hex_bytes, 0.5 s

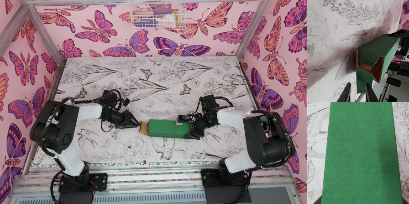R 156 847 383, -59 81 5, 7 -2 100, 67. L -84 825 403, 81 59 -5, 58 -81 -5, 22. Camera 877, 0 84 54, 100 0 0

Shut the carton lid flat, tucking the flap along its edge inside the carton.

8008008008008008005037FF7FB801800800800C1E
